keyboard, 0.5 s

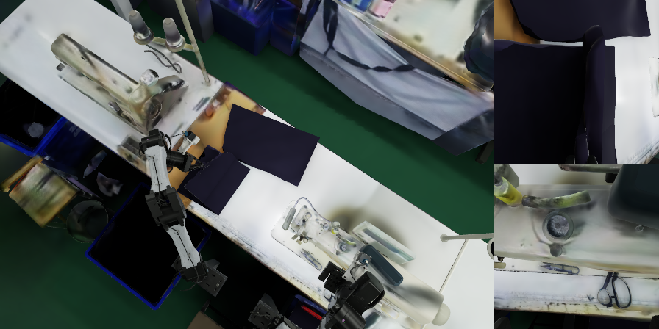R 301 1088 -74, 22 90 39, 86 2 -52, 95. L -179 1286 322, 76 65 -2, 56 -68 -47, 9. Camera 1389, 0 97 24, 100 0 0

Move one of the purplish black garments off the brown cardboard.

L> a7 f34 w5 i3 e1 x9
